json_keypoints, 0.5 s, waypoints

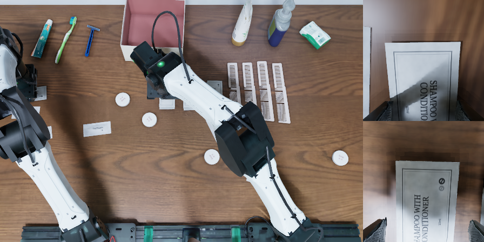R 419 71 38, 26 -1 -96, -1 -100 1, 61. L 422 498 15, -4 17 -99, 99 15 -1, 46. Camera 30 35 891, 32 -1 -95, 0 -100 1
{"right": {"points": [387.5, 72.1, 153.9, 419.5, 111.4, 37.8, 418.9, 30.5, 38.4]}, "left": {"points": [426.9, 478.5, 133.3, 454.9, 503.4, 14.6, 389.4, 493.5, 15.6]}}

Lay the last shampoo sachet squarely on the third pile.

{"right": {"points": [378.2, 44.3, 202.6, 409.6, 84.9, 86.6, 409.0, 3.1, 86.7]}, "left": {"points": [424.3, 462.6, 197.5, 455.7, 483.1, 79.5, 394.9, 484.3, 79.3]}}
